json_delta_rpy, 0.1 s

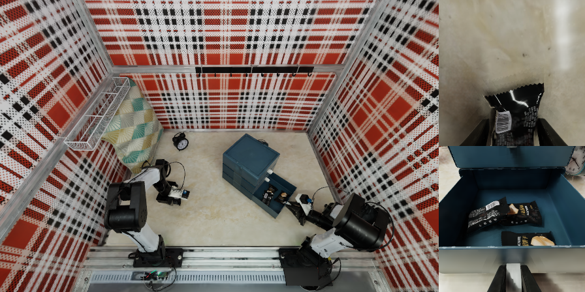R 216 -293 39, 61 70 -37, 75 -67 -2, 13. L 256 287 19, -4 -18 -98, -98 21 0, 49. Camera -120 49 895, 64 0 -77, 0 -100 0

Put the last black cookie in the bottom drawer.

{"right": {"grip": 0.00}, "left": {"position": {"x": 0.4, "y": -0.1, "z": 0.3}, "rotation": {"roll": 0.0, "pitch": -0.1, "yaw": 0.2}, "grip": 0.49}}
